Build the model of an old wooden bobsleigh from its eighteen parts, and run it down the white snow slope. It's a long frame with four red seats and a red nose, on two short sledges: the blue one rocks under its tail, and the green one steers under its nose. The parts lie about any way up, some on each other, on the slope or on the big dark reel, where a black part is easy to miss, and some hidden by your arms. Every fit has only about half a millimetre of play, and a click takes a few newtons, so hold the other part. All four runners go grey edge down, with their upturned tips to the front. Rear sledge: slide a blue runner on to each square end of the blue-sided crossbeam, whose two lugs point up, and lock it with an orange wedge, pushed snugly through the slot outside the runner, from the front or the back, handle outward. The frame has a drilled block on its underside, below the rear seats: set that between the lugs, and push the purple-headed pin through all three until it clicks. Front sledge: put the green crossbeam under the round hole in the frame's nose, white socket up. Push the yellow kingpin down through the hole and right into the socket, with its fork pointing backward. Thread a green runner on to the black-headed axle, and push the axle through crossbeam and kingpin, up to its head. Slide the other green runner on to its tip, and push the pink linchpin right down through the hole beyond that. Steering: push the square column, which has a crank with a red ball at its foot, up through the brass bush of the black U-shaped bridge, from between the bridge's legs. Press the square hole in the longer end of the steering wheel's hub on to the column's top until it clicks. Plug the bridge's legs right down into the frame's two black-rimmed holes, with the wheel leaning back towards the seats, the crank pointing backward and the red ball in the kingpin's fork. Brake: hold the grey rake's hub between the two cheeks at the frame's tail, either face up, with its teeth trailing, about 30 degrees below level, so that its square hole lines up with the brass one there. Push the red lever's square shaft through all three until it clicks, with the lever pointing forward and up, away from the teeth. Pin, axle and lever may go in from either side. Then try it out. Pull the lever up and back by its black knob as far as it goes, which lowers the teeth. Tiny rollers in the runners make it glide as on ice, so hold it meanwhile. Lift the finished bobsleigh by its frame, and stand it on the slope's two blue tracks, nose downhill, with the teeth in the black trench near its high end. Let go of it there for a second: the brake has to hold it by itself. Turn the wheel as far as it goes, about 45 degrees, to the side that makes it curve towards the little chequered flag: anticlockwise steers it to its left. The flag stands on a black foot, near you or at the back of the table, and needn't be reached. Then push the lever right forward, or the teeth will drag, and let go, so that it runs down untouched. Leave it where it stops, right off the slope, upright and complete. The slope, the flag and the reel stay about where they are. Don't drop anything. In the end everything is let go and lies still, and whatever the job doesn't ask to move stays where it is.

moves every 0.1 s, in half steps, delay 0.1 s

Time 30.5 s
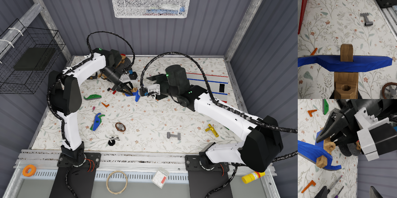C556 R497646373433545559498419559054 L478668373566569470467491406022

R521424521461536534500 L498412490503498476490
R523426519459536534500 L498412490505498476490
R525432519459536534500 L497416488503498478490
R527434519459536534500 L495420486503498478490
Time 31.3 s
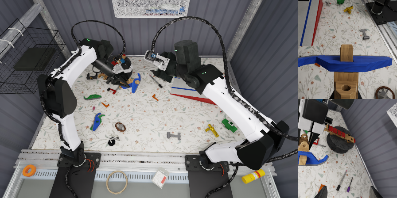C556 R504621378439545566542448574054 L475651373574562475471496405022

R519474517457536530500 L497446488505500482490
R517480517457536530500 L497452488505500484490
R515486519457536530500 L497458488505500484490
R513492519457536528500 L498462490505500486490
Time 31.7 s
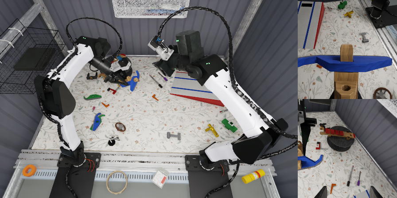C556 R507617380444549566560469574054 L474647372576560476471497404022

R511502522457538528500 L498468494505500486490
R509506524457538526500 L498472494503500488490
R507516526455538524500 L498478496503502488490
R505518528457538524500 L500482496504502490490
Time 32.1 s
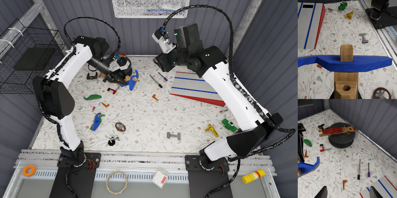C556 R508617382448555565572488568054 L474646372577560476472498404022

R501526528457538522500 L500488498506502490490
R499532528457538520500 L500496500504502492490
R497538530457540518500 L500506502504502494490
R497544530457540516500 L498514502502502496490
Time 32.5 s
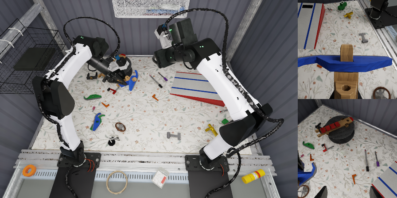C556 R508621386454565560584510554054 L473646372577560476471498404022

R497554530457542514500 L500526500500502498490
R497558530456542512500 L500536500500504500490
R495566530456542510500 L500544502500504502490
R495570530458542508500 L500550504502506504490
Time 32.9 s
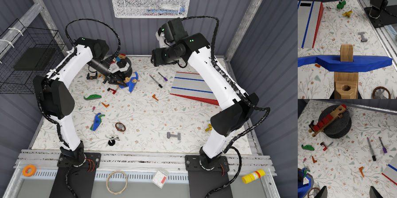C556 R507630390460575553591524534054 L473649371576560475471497404022

R493576526458542506500 L498558506500506508490
R489580523458542504500 L498564506500506508490
R489584523460542502500 L496570506498506510490
R491586518460542500500 L496572504498506510490
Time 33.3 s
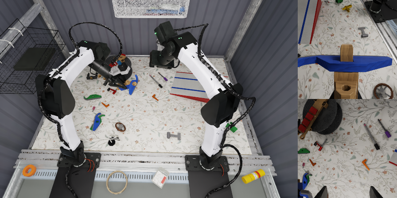C556 R505642394468585542595531511054 L472655372574562474470495405022

R495590516462544498500 L498572502500506510490
R497590512462544496500 L498572498500508510490
R498592510464546494500 L498570496498508510490
R500594508464546492500 L498570498498508510490
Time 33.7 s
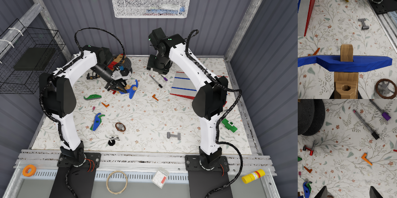C556 R504656397476592531595529486054 L471663372570566472469493405022

R502566502474534493500 L498556496498506508490
R504566500474534491500 L498556494500508508490
R504570498473536489500 L498556492500508508490
R502558500480530491500 L498550492498506506490
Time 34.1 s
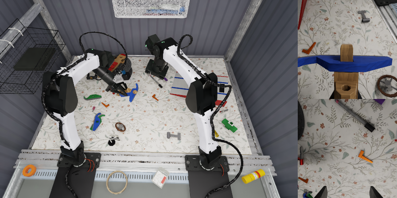C556 R504667398482596521592524468054 L471669372567568471468491406022

R506576494475532487500 L496554490496506506490
R508582490471534485500 L496558490498508508490
R508568490477530485500 L496552490498508506490
R507574488477528485500 L495550488498508506490
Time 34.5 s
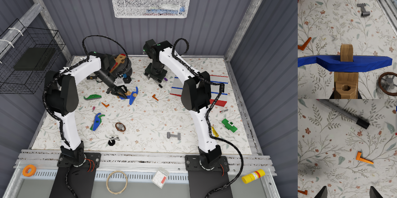C556 R504676399488598514586517453054 L470674372564571469467490406022

R509568484479526485500 L495546488498506506490
R509564484481524485500 L495544486496506506490
R507566484483518487500 L497540488496506504490
R507560486485514487500 L500534490496506504490
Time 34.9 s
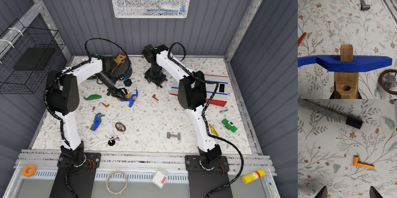C556 R505686399493600506580509440054 L469679371561572468465488407022

R507552486487510489500 L499530488498506502490
R505550488489508488500 L499526488
R505550486489506488500 L497524488
R505548486492506490500 L497522488
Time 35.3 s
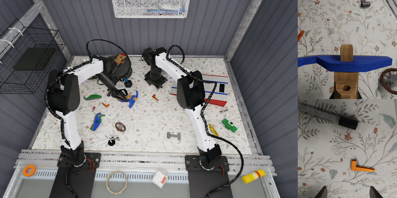C556 R505690398495600504577506437054 L469681371560573468465488407022

R505548486492504490500 L499520488
R505546486492502490500 L499520488
R504538490494502492500 L499518488
R503534488494502492500 L499518488
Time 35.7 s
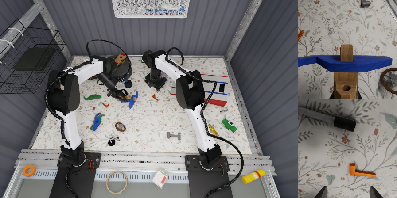C556 R505694398495600503576505436054 L469681371560573468464488407022

R505530488494502490500 L500516490
R503524488494502490500 L500510496
R505522488494500490500 L500506498
R503522486494500490500
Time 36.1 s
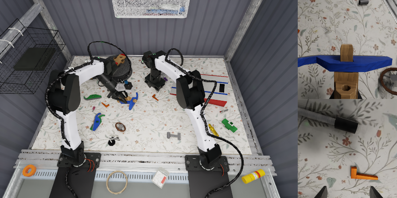C556 R505695398495600504576506435054 L469683370559573466463487408022

R503522488494500492500
R503520486494500492500
R503514488494500494500
R504508490496500496500
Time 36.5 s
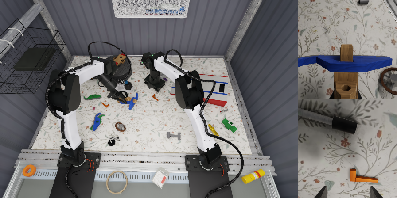C556 R505697398497600503576504435054 L469683370559573466463487408022

R504502492
R504500496
R502500496
hold
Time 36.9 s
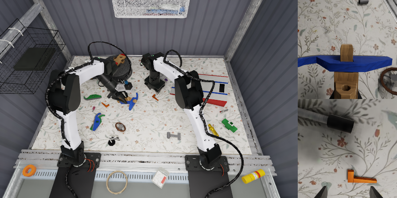C556 R505698397499600501576502435054 L469683370559573466463487408022

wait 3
R500496500
R500496502
R500496502500500500476
R500494502500500500476
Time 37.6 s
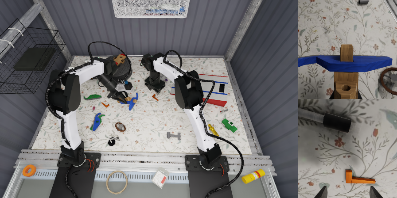C556 R506698396499600500576501435048 L469683370559573466463487408022

R500504500500500500487
R500516500500498498500
R498516500
R498516500
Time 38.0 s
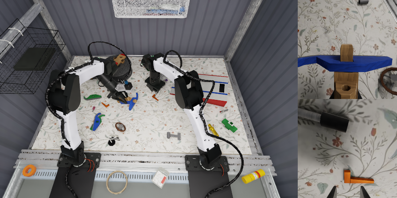C556 R506698396500600500576500435030 L469683370559573466463487408022

R496520504
R498526504
R498522506
R498522506
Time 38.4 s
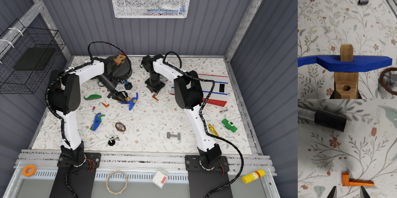C556 R506701395501600499576499435030 L469683370559573466463487408022

R496520508
R496522508
R496524506
R496526508
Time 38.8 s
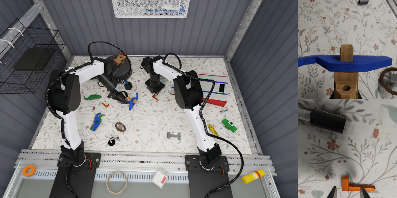C556 R506702395500600499576499435030 L469683370559573466463487408022

R498526506
R498522506
R498520504
R498518504
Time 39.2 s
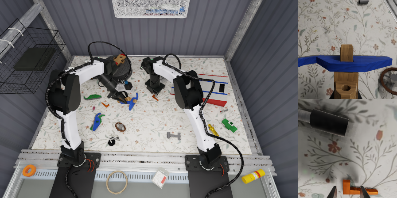C556 R506703396500600500576500435030 L469683370559573466463487408022

R498516504
R498516504
R498514504
R500510502
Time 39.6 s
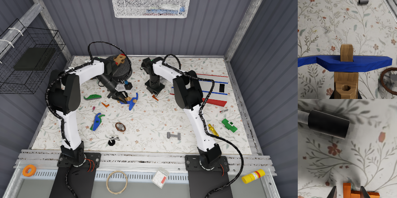C556 R506705396500600500576500435030 L469683370559573466463487408022

R500504500
hold
hold
R500502500500498500470
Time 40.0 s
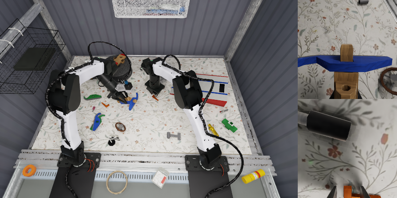C556 R506705396500600500576500435030 L469683370559573466463487408022

R500502500500498500470
R504502496498498498490
R502502498500500500492
R502502496500500500492
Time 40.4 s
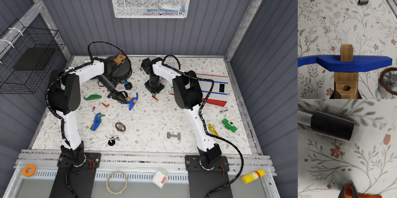C556 R505705396500600501577500436009 L469683370559573466463487408022

R502502496500500500492
R502502496
R502502496
R502502496
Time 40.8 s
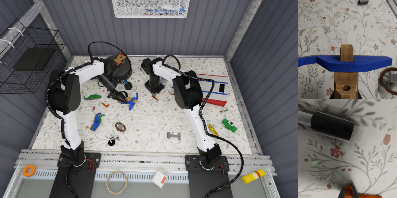C556 R505705396500600501577501436009 L469683370559573466463487408022

R502502496
R502502498
R502502496
R502502496
R502502496
R502502496
R502502496
R502502496
R502502496
R502502496
R502488496
R502472496
R498466506500504504492 L500502506496490500490
R493462516504506510492 L503504514492480500490
R482460535513510519492 L507504522488468499490
R472464547517514527492 L511500530488458495490
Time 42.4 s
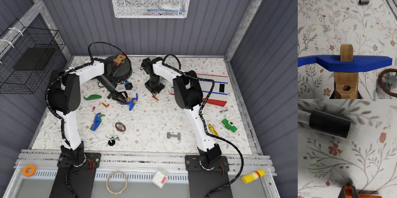C556 R506704396500600500577500436009 L469684369559573466467483407022

R464462556524516533492 L518494535485454489490
R465460562526518537492 L520484541485450485490
R465452566528518541492 L520472547487448483490
R457448574530518543492 L520466547487448481490
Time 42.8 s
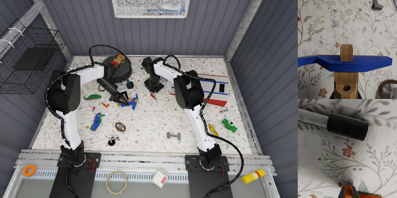C556 R503705399491600505573510433009 L470689371564570470487471405022

R454444580534518545492 L520460545485448479490
R454440582534516547492 L520458545485450475490
R456434580534516547492 L520456545483452475490
R458428582536514548492 L520454545483454473490
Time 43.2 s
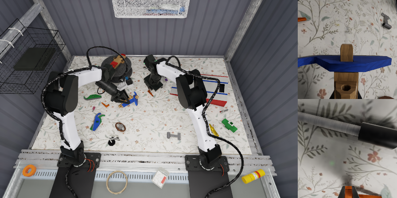C556 R499703405480597514567524430009 L471689373571566477507460408022

R457418578536512550492 L520450543483454473490
R459408576536512550492 L520448539483456471490
R459392572538508554492 L524444537483458471490
R459378568541506556492 L528440537483460471490
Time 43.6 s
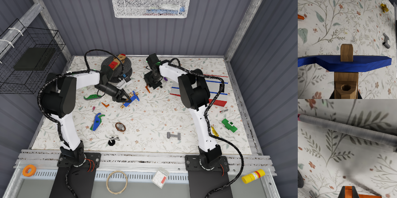C556 R495701412464590526557543430009 L473688375580559485527444421022

R459356560543502560492 L530438535481462469490
R464360556538502550492 L524440533493474472490
R464346552542498552492 L525438531493476472490
R472364545536498542492 L521442529501484478490
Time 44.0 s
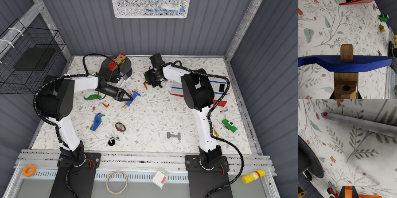C556 R491696416450579535546559433009 L475687377585552493537431438022

R475358533536494546492 L523440521497482476490
R475342527540492552492 L527434517495480474490
R479354525536494546492 L525438515499486476490
R479336519542490548492 L531432515499484474490
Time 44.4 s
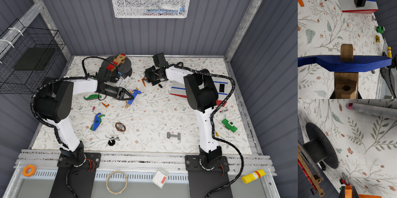C556 R489689417439568540537569438009 L476685377588547498540423450022

R481350521538490540492 L525436519507490478490
R484342509540488544492 L527434511503488476490
R487356513536490536492 L523434515509492478490
R490346498540486542492 L527430511505490476490
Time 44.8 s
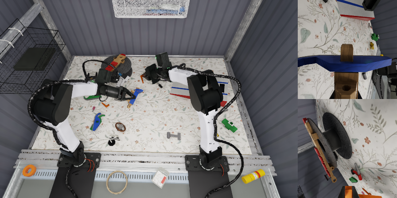C556 R488681416429557542529578445009 L479683376590543501540417461022

R491332488544482546492 L530424507501488472490
R496346490540484540492 L526428507507492476490
R494356500538488532492 L521432511513496479490
R496350490542484534492 L523426511511494477490
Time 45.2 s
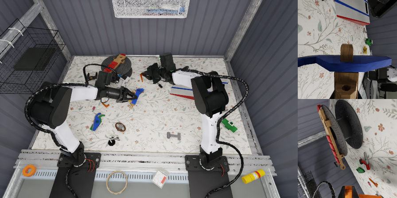C556 R487675413422546542522584450009 L481681374592539503539412471022

R501346468544478538492 L526422503507492474490
R503358472540482534492 L524428501509494476490
R501360484539484530492 L520428507513496477490
R501354474543480532492 L520422507511494475490
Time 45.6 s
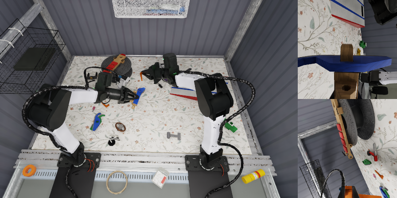C556 R487666409415534540516590459009 L484678373594534505535408480022

R508352452546476534492 L524416497507492472490
R512358449543478532492 L524416493507494472490
R513352439547474532492 L524410493507492470490
R515352431552472534492 L520404493505492468490
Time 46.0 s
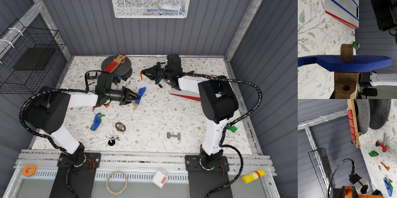C556 R488661404410524537511593466009 L486675370595530506530405488022

R517366433549474530492 L518408491505492470490
R517376429549474528492 L516406491507492470490
R517382433547474526492 L514408493507492470490
R517392433545476522492 L512412493509492472490
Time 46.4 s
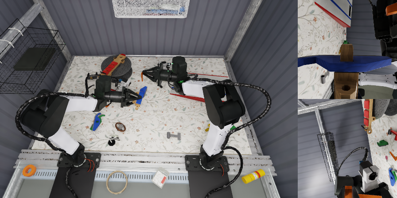C556 R489652395405511530504597477009 L488670366597522506522402499022

R516400451541482518492 L508420500513494475490
R512414457537486516492 L506424504517494477490
R510428461535488514492 L504428506519494479490
R510438461531488515492 L504432504519494481490
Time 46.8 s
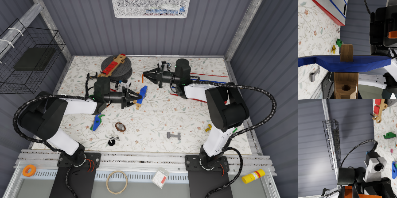C556 R490648387402503522500599486009 L489666364599516506516402508022

R508438466531488513492 L502432504521494481490
R509434468531490513492 L502434504523494481490
R507432474531492513492 L502438506523494483490
R507436478527494511492 L502440508525494485490
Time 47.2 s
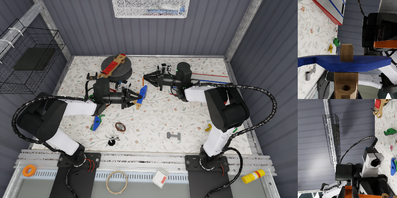C556 R491649384402501519499599489009 L489665363599514507513401511022

R505440484527496511492 L502440510527494485490
R505448484525496511492 L500442510527496485490
R507448486525496511492 L500444510527496485490
R508444490522498509492 L500448508525496487490
